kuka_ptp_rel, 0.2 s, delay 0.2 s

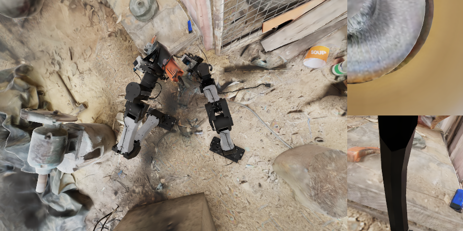R joints 41 129 72 46 -22 -22, 410 207 124, 44 88 -18, 88 -38 28, 5. L joints -3 48 66 -17 1 -110, 300 213 464, 100 -7 2, 1 34 94, 54. Camera 167 -50 1118, -11 18 -98, 39 -90 -21

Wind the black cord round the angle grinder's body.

R: PTP_REL {A1 0.02, A2 0.05, A3 0.19, A4 -0.06, A5 0.03, A6 -0.01}
R: GRIP(0.0)
L: PTP_REL {A1 -0.32, A2 -0.04, A3 -0.01, A4 -0.05, A5 -0.30, A6 0.06}
L: GRIP(13.5)
